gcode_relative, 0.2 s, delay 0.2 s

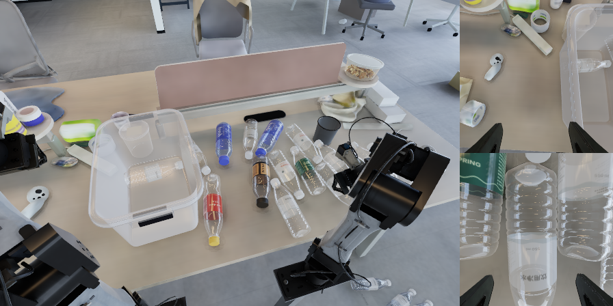R 218 -453 68, 34 3 -94, 10 -100 0, 87. L 305 387 340, 55 3 -84, 6 -100 0, 69. Camera -115 45 719, 65 -18 -74, -26 -97 0

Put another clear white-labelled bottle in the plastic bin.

T1 G91 G1 X0.2 Y0.4 Z-10.2 A-0.1 B-0.1 C0.0 S86.2
T2 G91 G1 X-0.2 Y0.4 Z-0.1 A0.1 B0.1 C0.1 S70.0
